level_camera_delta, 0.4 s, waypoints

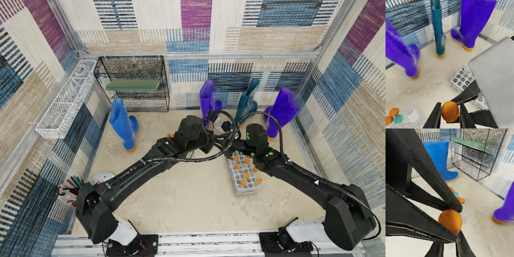R 81 645 452, -84 29 47, 49 0 87, 14. L 72 605 451, 60 50 62, 72 0 -70, 21. Camera 889, -1 78 62, 100 1 0

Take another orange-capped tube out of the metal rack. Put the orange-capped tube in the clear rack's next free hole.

R500500500500500500494 L500500500500500500492
